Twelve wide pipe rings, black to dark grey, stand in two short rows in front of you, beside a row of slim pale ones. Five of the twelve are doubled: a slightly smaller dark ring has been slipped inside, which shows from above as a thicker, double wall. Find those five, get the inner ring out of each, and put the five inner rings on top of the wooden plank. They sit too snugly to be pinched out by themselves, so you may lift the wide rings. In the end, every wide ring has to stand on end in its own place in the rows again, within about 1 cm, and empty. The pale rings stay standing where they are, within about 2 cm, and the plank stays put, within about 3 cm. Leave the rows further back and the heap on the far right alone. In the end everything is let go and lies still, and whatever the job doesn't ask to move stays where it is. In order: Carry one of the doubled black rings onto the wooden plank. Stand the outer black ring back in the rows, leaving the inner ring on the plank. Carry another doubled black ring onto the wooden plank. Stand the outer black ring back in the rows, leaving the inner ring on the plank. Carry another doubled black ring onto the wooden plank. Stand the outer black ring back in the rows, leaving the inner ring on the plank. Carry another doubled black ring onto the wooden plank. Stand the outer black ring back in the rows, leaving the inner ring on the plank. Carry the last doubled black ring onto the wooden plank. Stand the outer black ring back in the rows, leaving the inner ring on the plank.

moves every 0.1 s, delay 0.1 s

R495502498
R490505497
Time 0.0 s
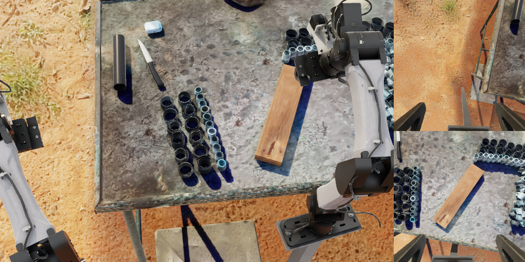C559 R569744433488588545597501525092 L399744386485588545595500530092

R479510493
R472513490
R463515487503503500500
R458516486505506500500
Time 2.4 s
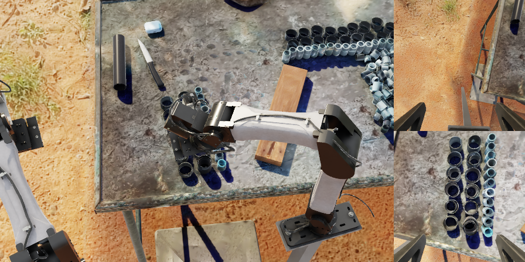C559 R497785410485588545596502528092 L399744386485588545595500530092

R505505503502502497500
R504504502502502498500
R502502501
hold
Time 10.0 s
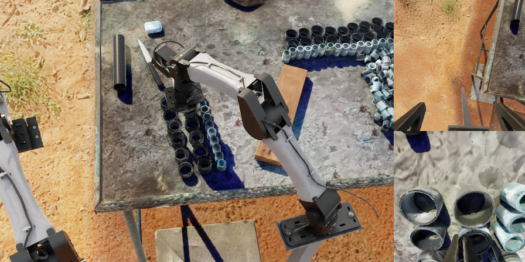C559 R490813451498599510597499524007 L399744386485588545595500530092

R500488498501500501500
R501477498502500503500
R501465498503500504500
R505456499505500505500
R508446500506501507500
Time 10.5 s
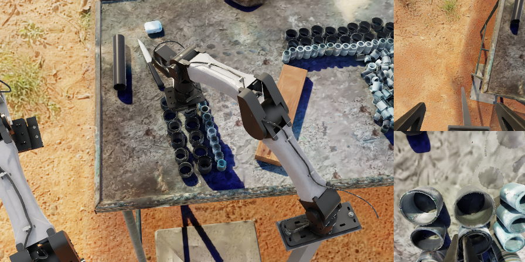C559 R490813451498599510597499524007 L399744386485588545595500530092

R527447505506502506500
R546458509504502504500
R563473513502503502500
R568483517502502501500
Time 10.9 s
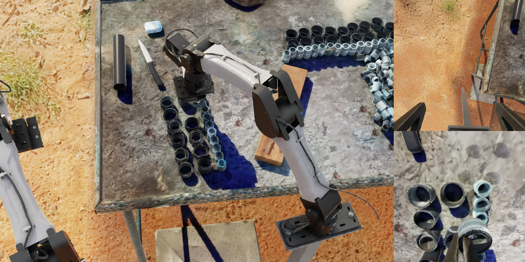C559 R496803452495599514598502522007 L399744386485588545595500530092

R566486518503501502500
R561484518504499503500
R558483518505498503500
R558484518504498503500
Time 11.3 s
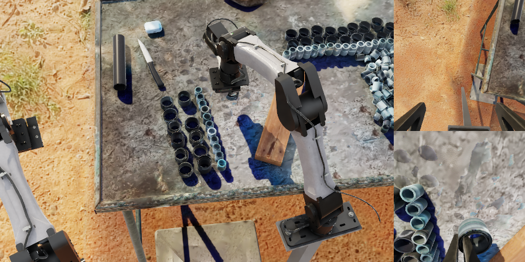C559 R524803460500599512599498514007 L399744386485588545595500530092

R559486517504498503500
R560488516503498503500
R560490515503498503500
R558491515503498502500
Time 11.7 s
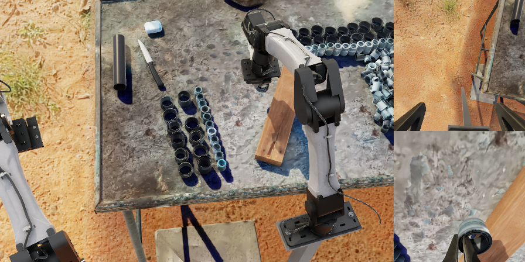C559 R547803467502599512600497510007 L399744386485588545595500530092

R548495512502497502500
R539500510500497502500
R519507506499496502500
R503514503497495502500
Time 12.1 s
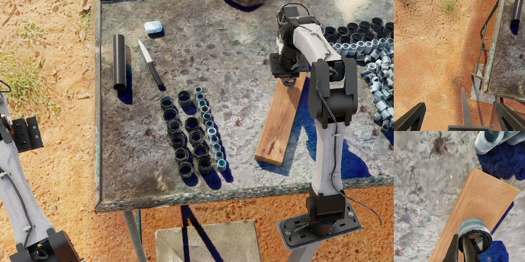C559 R566803471503599512600496507007 L399744386485588545595500530092

R494513500497496503500
R491507500499496503500
R491499501501497503500
R492497501502498503500
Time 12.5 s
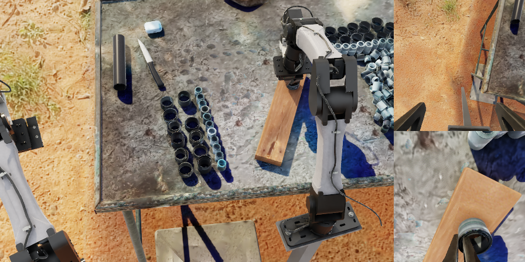C559 R568808471503600508600496508007 L399744386485588545595500530092

R492497501502498503500
R492497501502498503500
R492497501501498503500
R493497500501499503500
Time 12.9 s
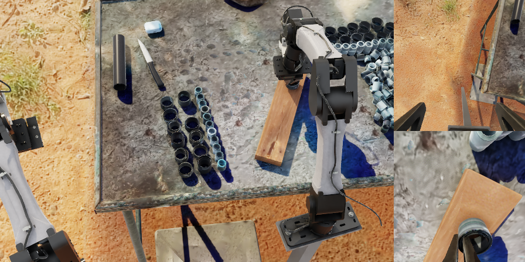C559 R567808472502600509600497509007 L399744386485588545595500530092

R495498499
R498498499
R500498499
R501498498
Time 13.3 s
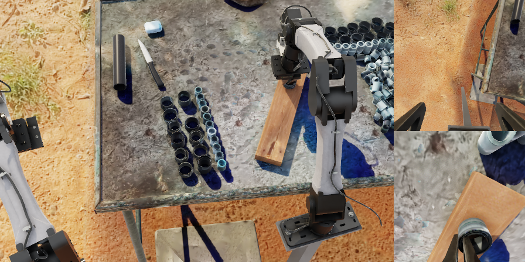C559 R566807472499600509600500510007 L399744386485588545595500530092

R501498498
R501498498
R501498498
R501498498
R501498498
R501498499
R501498499
R501498500
R501498500500500499514
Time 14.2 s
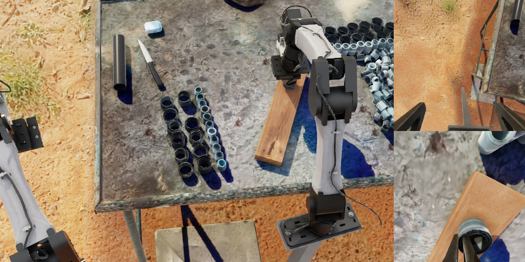C559 R566807472499600509600500510007 L399744386485588545595500530092

R501498501501500499509
R501498501
hold
hold
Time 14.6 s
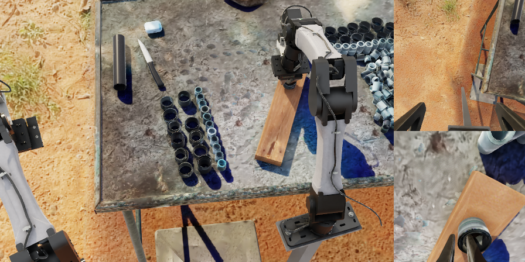C559 R566807472499600509600500510016 L399744386485588545595500530092

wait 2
R500495501501500500500
R500489501503500500500
R500482502505500500500
R500477503506500501500
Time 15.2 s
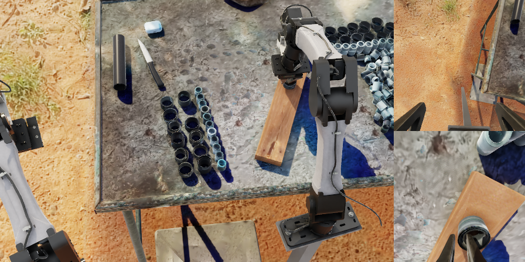C559 R566805472499599511599500510016 L399744386485588545595500530092

R503479504505500500500
R505484503504500500500
R510493503502500500540
R513498503500500500540
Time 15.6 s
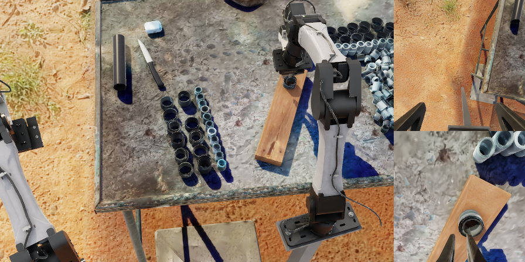C559 R566800473499599516599500510025 L399744386485588545595500530092

R512505502498499499532
R512511501497500499512
R508516501495500499500
R506522500494500499500
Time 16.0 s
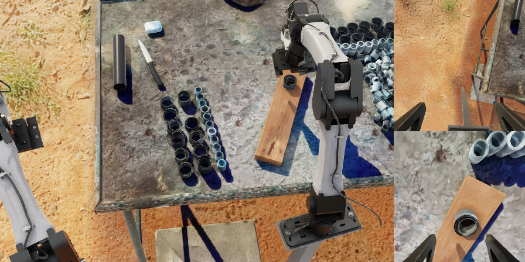C559 R567799473499599517599499510066 L399744386485588545595500530092

R506525499493500499495
R506528500492500499495
R506526500493500499492
R506522500494500500493
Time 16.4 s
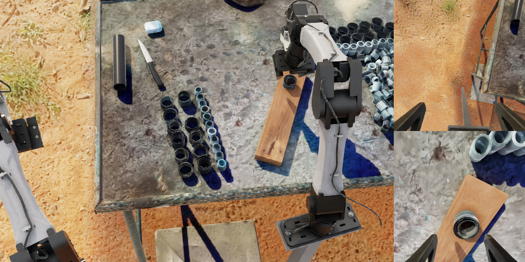C559 R567802473499599514599499511061 L399744386485588545595500530092

R505517501496500500495
R505515501496500500500
R505515501496500500500
R505515500496500500500
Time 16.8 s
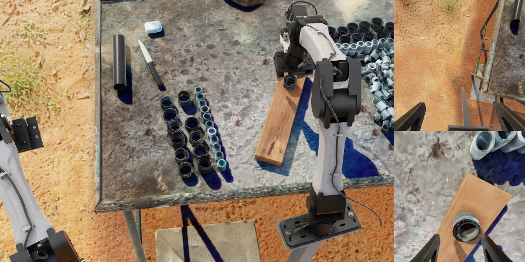C559 R568803472499599513599499511055 L399744386485588545595500530092

R504514501496500500500
R502508502
R500502502
R499497502
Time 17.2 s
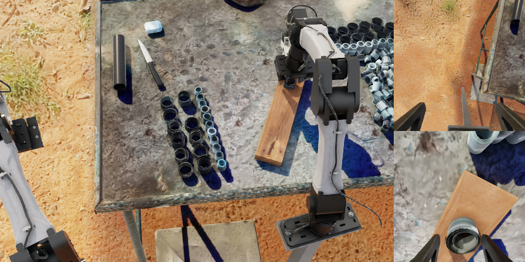C559 R569807472500600509599499511055 L399744386485588545595500530092

R500496501
R500497500
R500498499
R500499498
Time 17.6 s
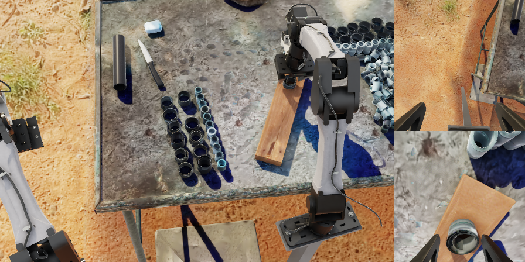C559 R569807473500599510599499511055 L399744386485588545595500530092

R500499498
hold
hold
hold
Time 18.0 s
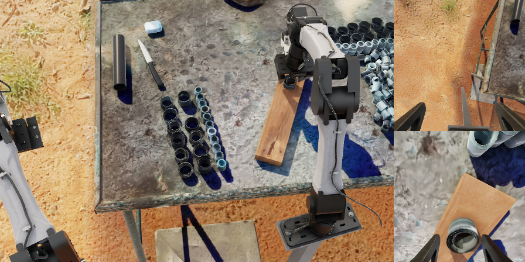C559 R569807473500600510599499511055 L399744386485588545595500530092

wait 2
R500500500501501500494
R500500500501501500494
R500500500501501500488
R500500500501500500488
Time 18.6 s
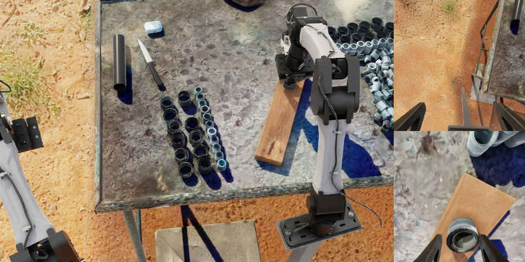C559 R569807473500600510599499511048 L399744386485588545595500530092

R500500500501500500488
R500500500501500500488
R500500500500500500488
R500500499500500500494
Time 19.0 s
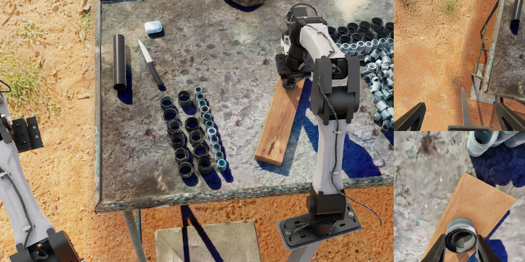C559 R569807473500600510599499511039 L399744386485588545595500530092

R500500499500500500494
R500494499501500500494
R500488498502500500504
R500477498505500500500
R500467498507500501500
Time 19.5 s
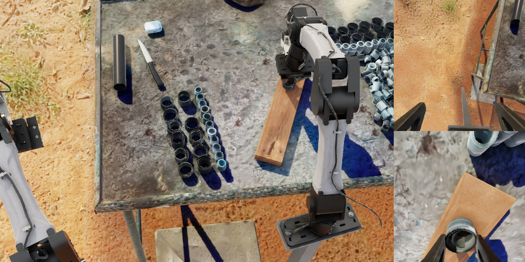C559 R569807473500600510599499511039 L399744386485588545595500530092

R489463497509500501500
R479465495508499501500
R461477489505499502500
R444487485502498502500
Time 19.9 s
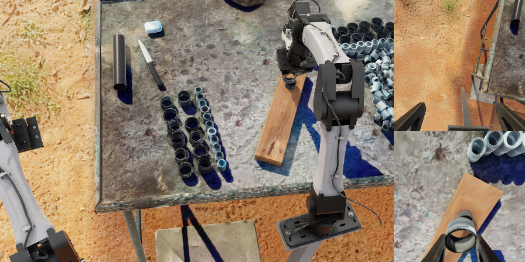C559 R567797472499598517599499512039 L399744386485588545595500530092

R435495481501498502500
R434496480501499502500
R437495481501501502500
R438494484502502502500
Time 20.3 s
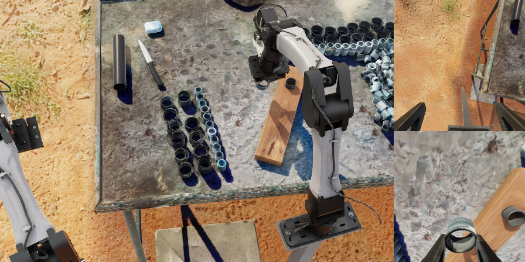C559 R545798465496599515598501519039 L399744386485588545595500530092

R438495486502503502500
R437497488502503501500
R435500491502502501500
R436507490
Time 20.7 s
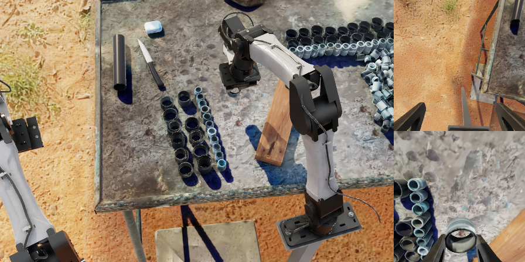C559 R523796458491598517597505523039 L399744386485588545595500530092

R438514488499502498500
R440515487498502497500
R449516488498503496500
R458517488498503496500
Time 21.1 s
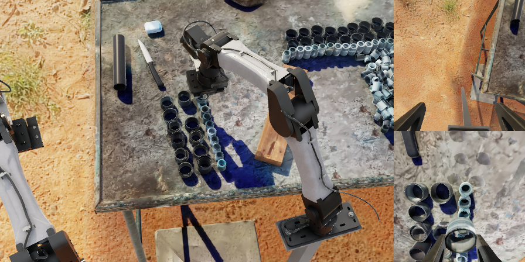C559 R501798454488598517596507526039 L399744386485588545595500530092

R478521492497504494500
R493524497496504493500
R502519500497504493500
R504513502498503494500
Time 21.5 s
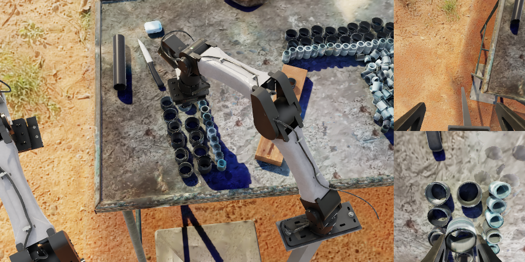C559 R491803451490599514596506527039 L399744386485588545595500530092

R504507502500503496500
R502504503501503497500
R503505503500502496500
R503505503500502496500
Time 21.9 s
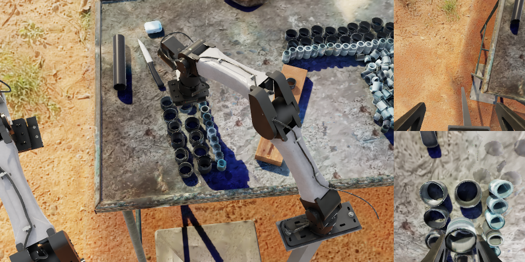C559 R491804450491599513597505526039 L399744386485588545595500530092

R502505502500502497500
R502505500
R502504499
R501502500
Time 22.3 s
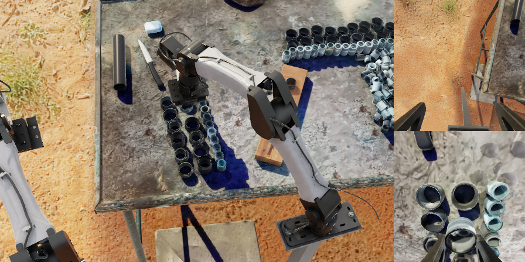C559 R492805451494599513597503524039 L399744386485588545595500530092

hold
hold
hold
hold
